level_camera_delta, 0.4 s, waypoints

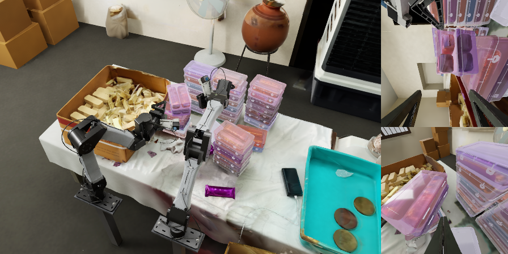R 37 959 1119, -57 43 70, 81 14 58, 3. L -128 970 1042, 40 1 91, -2 100 -1, 86. Camera 1200, 0 72 69, 100 0 0

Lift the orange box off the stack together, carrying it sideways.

R496502504500500500499 L502500502499500500493
